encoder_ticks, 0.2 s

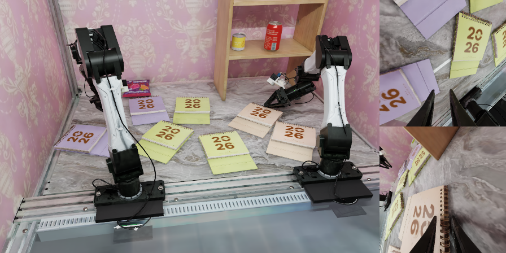R joints -14 136 92 -49 -57 -47, 438 -274 21, 18 82 -54, 58 -53 -61, 28. L joints 19 109 84 -80 19 51, 298 352 108, -11 -36 -93, -49 -79 37, 28. Camera -635 224 657, 83 -12 -55, -14 -99 0
1892,3598,3089,1487,1395,1508,28,2261,3284,3009,1140,2263,2632,28

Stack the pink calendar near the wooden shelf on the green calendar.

1902,3600,3074,1495,1440,1510,20,2261,3284,3009,1140,2263,2632,29
